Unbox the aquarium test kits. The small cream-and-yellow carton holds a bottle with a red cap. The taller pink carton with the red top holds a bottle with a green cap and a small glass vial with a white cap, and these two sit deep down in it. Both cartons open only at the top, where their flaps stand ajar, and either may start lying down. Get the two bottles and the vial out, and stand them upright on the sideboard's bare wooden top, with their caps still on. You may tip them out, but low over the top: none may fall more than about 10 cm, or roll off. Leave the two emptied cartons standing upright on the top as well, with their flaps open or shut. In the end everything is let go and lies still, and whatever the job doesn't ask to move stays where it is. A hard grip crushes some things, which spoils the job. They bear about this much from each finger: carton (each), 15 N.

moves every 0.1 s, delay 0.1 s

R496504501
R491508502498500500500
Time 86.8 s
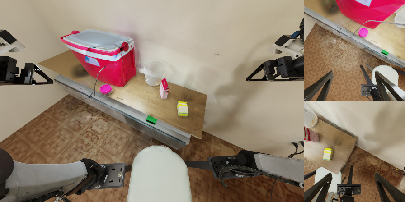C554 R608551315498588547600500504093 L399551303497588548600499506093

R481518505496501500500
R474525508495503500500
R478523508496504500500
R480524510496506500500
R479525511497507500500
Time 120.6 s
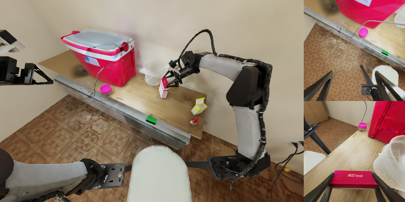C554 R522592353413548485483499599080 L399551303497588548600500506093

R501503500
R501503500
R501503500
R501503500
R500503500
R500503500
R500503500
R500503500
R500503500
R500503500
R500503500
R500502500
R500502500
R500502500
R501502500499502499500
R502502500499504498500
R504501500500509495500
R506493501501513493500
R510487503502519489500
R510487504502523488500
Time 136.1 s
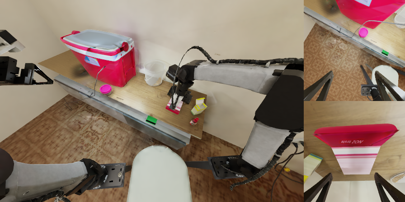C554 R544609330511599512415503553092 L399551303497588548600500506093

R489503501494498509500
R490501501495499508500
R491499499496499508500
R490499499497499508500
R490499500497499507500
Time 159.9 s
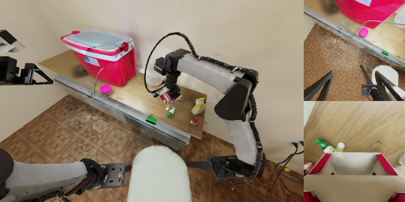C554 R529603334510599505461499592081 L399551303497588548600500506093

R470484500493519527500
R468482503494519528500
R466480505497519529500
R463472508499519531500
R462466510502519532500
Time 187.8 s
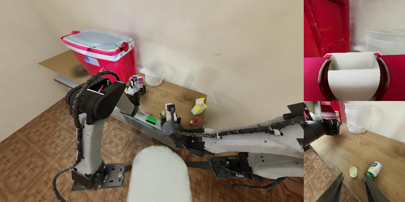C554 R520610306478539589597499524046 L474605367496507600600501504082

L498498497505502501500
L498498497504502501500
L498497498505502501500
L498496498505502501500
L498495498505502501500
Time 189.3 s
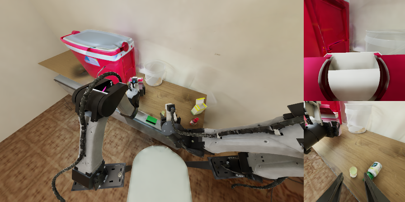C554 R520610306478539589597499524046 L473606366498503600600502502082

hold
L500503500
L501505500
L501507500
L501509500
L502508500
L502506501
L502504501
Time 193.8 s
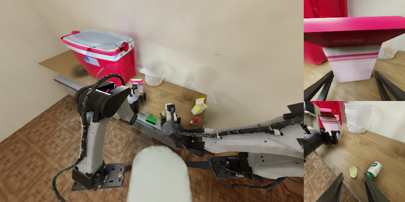C554 R520610306478539589597499524046 L474613357499509600600504501093

L496465471498499498500
L493470473495499498500
L492480477493499499500
L491491481490499500500
L490499484489500501500
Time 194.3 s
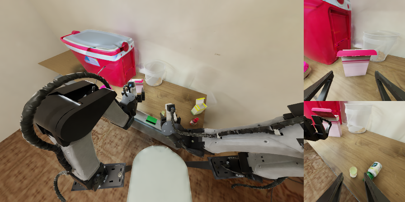C554 R520610306478539589597499524046 L472600347498511599600501502093

L490501485490500501500
L492501487491500501500
L492502489492500501500
L492501491494500500500
L492500491494500500500
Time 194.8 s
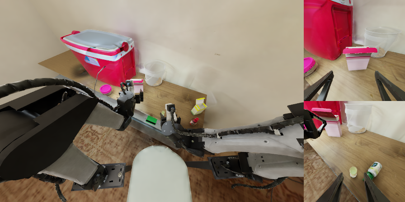C554 R520610306478539589597499524046 L470598343497520598600502502093

L492499491494500500500
L492497490494501500500
L493497492496501500500
L495501493497501500500
L498503495
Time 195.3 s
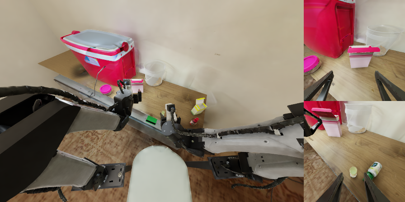C554 R520610306478539589597499524046 L468597341497525597600502503093

L498502495
L498500496
L498499497
L498497498
L499496499
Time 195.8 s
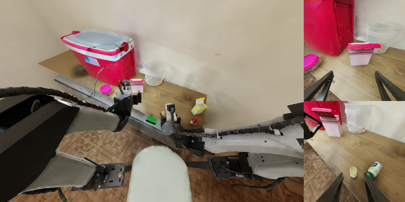C554 R520610306478539589597499524046 L468599340498527596600502502093

L499497499
hold
hold
hold
hold
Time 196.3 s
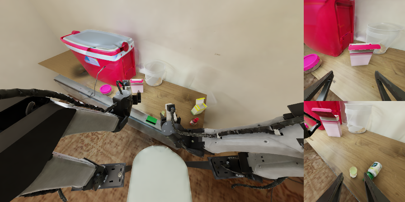C554 R520610306478539589597499524046 L467598340498527596600502502093

R499504505500500500487
R499508511500501500487
R498512514500501500493
R496517515
R493516513
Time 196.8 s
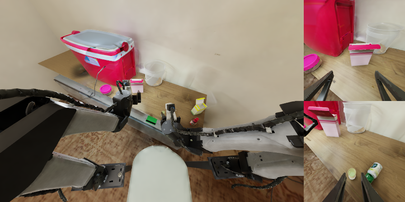C554 R521612308480539590597499523033 L467598340498527596600502502093

R490512511
R490507509
R490505508
R492503506
R493502505
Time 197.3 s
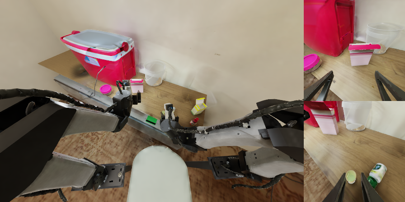C554 R520616311480539590597498522033 L467598340498527596600502502093

R494502504
R494502503
R494502503499499501482
R495503503499499501482
R496503503499499500490
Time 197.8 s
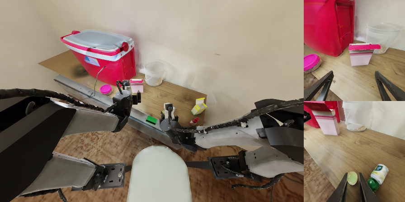C554 R519616311479538590597499523022 L467598340498527596600502502093

R498503501
R499503500
R499503499
R500495499499500499506
R500488499
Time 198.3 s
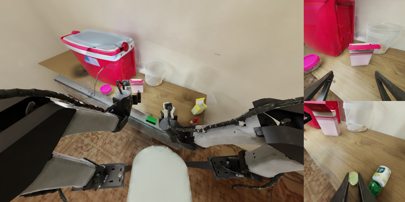C554 R518616312479538590597500523019 L467598340498527596600502502093

R501482499
R501477499
R501476500
R500478500
R501484500
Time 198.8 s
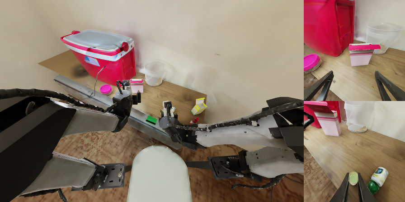C554 R518613312479541589597498524019 L467598340498527596600502502093

R502487500
R501487501502501503500
R500486501502501503500
R500486501502501503500
R500486501502501503500
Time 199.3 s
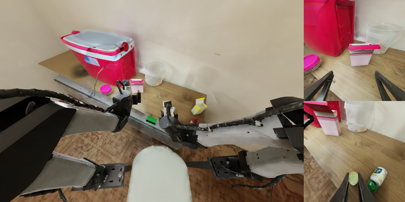C554 R518612312479541589597497524019 L467598340498527596600502502093

R500487501502501503500
R501491501
R502497500
R502500500
R502501500
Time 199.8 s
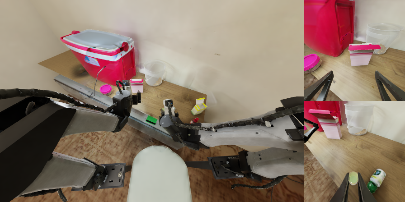C554 R518609312478539589597500524019 L467598340498527596600502502093

R503500501
R502501501
R502501500
hold
hold
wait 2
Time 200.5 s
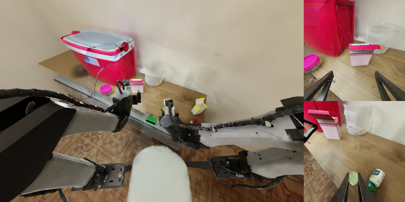C554 R518609312479539590597499523019 L467598340498527596600502502093

R501501500498498499500
R501501500497497499500
R500501501494492498500
R499501501490487497500
R499502500487481495500
R497504498484476494500
R496508496482473491500
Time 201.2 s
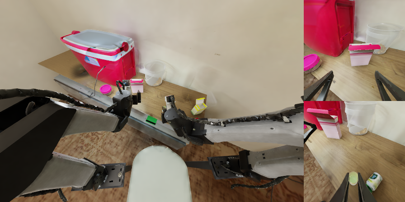C554 R520607315473545585595500531019 L467598340498527596600502502093

R495511494481471490500
R493511493481470489500
R490506494482470490500
R489502494483470490500
R491501494484470490500
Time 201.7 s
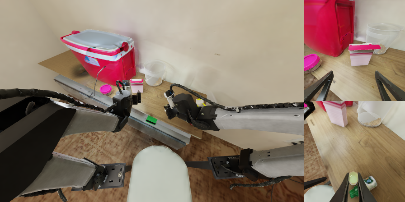C554 R523609318461565565584497554019 L467598340498527596600502502093

R493502493484470489500
R496506493484470488500
R497511492484470486500
R499516491483470484500
R501517490483470483500
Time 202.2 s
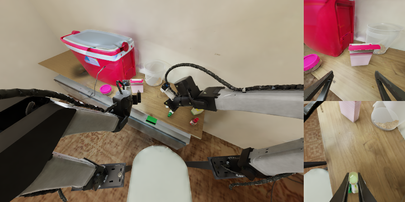C554 R523606322456578543565495576019 L467598340498527596600502502093

R502515490484471483500
R504514490485471483500
R506514489485471483500
R507514489486472482500
R508513490486473482500
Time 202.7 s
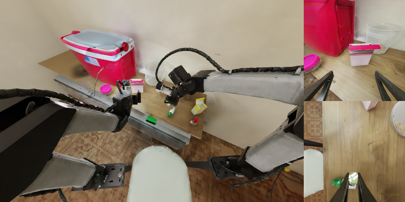C554 R524607326465591522539493592019 L467598340498527596600502502093

R509513489487473482500
R510513490488474481500
R512513490490474480500
R513513491491474479500
R514513492492475478500
